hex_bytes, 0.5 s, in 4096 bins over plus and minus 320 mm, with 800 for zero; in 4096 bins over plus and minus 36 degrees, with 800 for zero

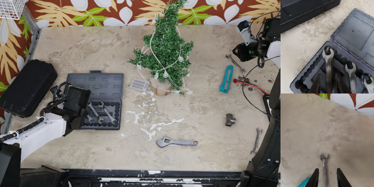R 374 784 658, -24 75 62, 91 -4 40, 30. L -304 805 402, -40 74 54, 81 1 59, 21. Camera 853, -4 86 51, 100 4 0

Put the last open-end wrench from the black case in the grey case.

7FA7FA8028077F57F7AC58078057FE7FF8087FAFFF
